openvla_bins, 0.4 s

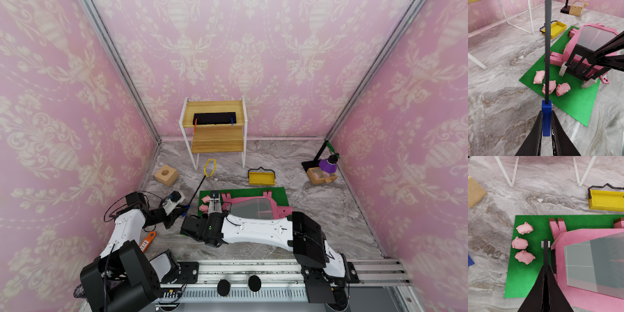R -71 241 692, -2 -5 100, 100 -3 2, 6. L -219 231 705, 65 1 76, 59 62 -52, 13. Camera 797, 0 -63 -77

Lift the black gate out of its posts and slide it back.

128 128 128 127 129 128 0 128 128 128 128 128 128 0
